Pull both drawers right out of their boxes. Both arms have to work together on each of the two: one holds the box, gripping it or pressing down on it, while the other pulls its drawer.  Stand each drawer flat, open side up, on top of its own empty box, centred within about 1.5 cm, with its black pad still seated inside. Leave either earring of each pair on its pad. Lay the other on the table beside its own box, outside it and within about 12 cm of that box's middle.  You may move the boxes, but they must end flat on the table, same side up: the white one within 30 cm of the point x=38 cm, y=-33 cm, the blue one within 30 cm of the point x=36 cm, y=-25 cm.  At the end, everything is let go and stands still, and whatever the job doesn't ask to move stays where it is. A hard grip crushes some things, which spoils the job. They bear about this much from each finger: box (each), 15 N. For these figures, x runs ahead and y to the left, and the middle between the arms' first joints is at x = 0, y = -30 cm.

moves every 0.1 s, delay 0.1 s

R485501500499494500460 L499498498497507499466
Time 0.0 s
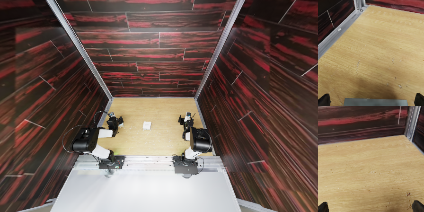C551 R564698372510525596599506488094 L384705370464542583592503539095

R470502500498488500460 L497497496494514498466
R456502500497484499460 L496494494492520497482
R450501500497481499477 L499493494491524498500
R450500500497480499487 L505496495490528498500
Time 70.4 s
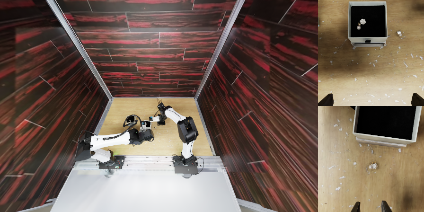C551 R494704353464593496492502600025 L466692323504582558600500492088

hold
hold
hold
hold
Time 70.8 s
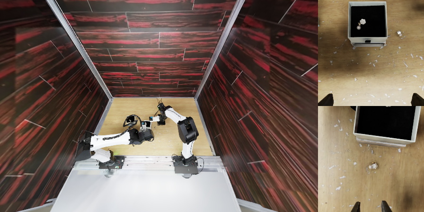C551 R494704353464593496492501600025 L466692323504582558600500492088

hold
hold
hold
hold
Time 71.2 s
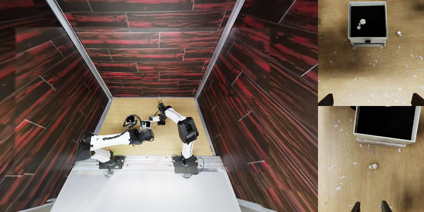C551 R494704353464593496492501600025 L466692323504582558600500492088

hold
hold
hold
hold
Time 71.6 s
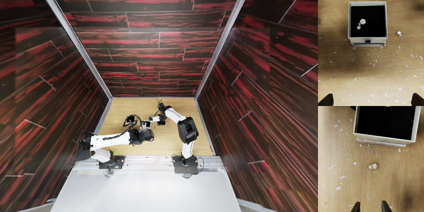C551 R494704353464593496492501600025 L466692323504582558600500492088

done
